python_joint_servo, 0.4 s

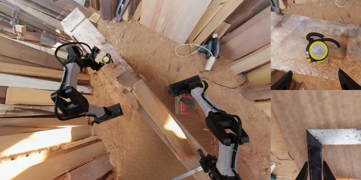R joints 169 133 109 -55 -4 -15, -490 -226 26, -21 -4 -98, -7 100 -3, 24. L joints -1 104 72 -41 28 55, 389 229 82, 26 -46 -85, -86 -51 1, 79. Camera 0 1 850, 12 6 -99, -33 -94 -10
right.servo_j([2.947, 2.329, 1.906, -0.954, -0.069, -0.255])
right.gripper.move(0.024)
left.servo_j([-0.011, 1.806, 1.256, -0.722, 0.489, 0.954])
left.gripper.move(0.079)

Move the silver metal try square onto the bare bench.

right.servo_j([2.963, 2.323, 1.868, -0.882, -0.147, -0.540])
right.gripper.move(0.006)
